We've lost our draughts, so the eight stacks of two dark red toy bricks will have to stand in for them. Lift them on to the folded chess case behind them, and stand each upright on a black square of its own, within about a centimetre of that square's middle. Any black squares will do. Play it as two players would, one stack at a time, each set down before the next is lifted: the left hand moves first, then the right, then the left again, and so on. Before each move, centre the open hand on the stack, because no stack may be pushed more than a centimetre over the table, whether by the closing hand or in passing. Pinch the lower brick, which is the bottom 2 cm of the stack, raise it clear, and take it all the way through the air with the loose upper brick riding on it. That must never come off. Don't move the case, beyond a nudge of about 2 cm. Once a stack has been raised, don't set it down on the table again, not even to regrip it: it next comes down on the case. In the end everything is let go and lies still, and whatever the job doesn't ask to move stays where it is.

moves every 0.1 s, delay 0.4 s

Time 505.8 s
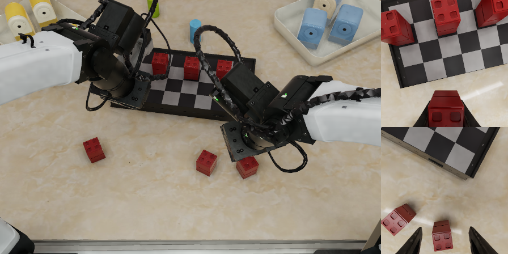C558 R527657341492592539595495532056 L468654369517589543594500465031

R496495492503495504500 L509496518506491501500
R495495494502496504500 L506495516506492501500
R495494495502496504500 L506495516506493501500
R496495495502496504500 L507496516506494501500
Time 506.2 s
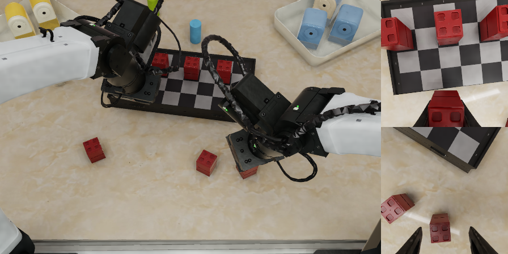C558 R529658337489591539593495537056 L471655372512589545597500475031

R497496494502496504500 L508497516506494501500
R496495495502497504500 L507497515506495501500
R494494497502497504500 L505495514506495501500
R493493498503497504500 L504493513506496501500
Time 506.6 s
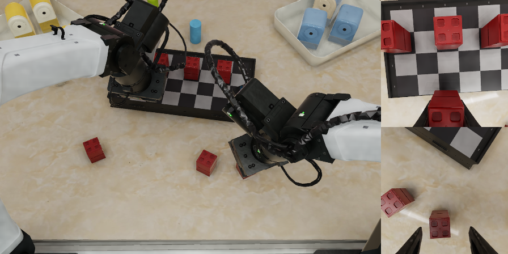C558 R529658335488591539592496540056 L473656373510589546598500480031

R493493498503498503500 L503492513506497501500
R493493498502498503500 L503493511506497501500
R494493499502498503500 L502494511506498501500
R495494501502499503500 L502495509505498501500
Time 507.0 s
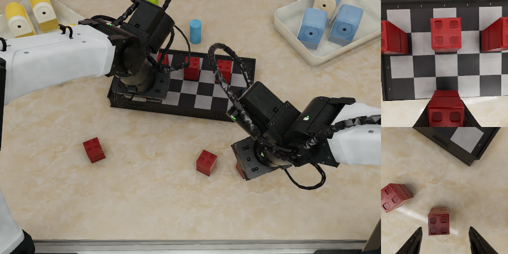C558 R530659335487591539591496541056 L474657374508589546598500482031

R496495501502500502500 L501496507503499501500
R497498500 L501498505
L500499502
hold
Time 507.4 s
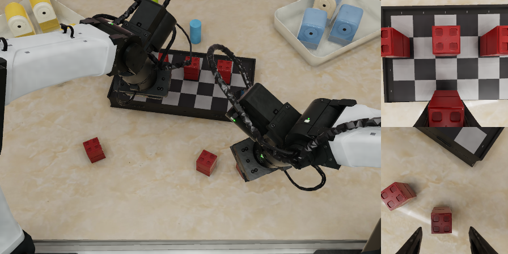C558 R529658334485591539591497542056 L474656376507587548599501483031

hold
hold
L500501498
hold
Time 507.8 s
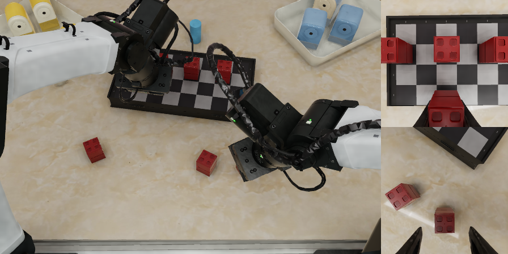C558 R528657334484590540590497543056 L475655377506586551599502484031

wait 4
R500505500500499500524 L500503498
R499509500500499500524 L500504498
R499519499499498500513 L500509497
R500526498 L500512497
